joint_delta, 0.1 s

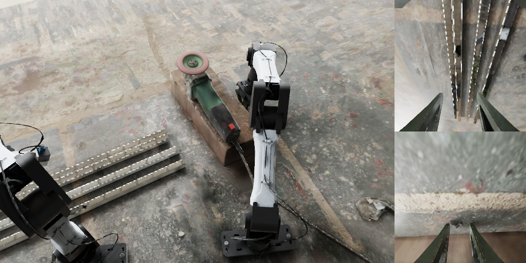R joints -10 150 135 -81 -9 61, 476 -290 15, -6 17 -98, -95 -31 0, 35. L joints 42 84 69 -69 -1 111, 198 414 140, 7 9 -99, -93 -36 -9, 60. Camera -280 -25 963, 58 -7 -81, -12 -99 0

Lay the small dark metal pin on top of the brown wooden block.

R504501484504505500499 L500500500500500500501
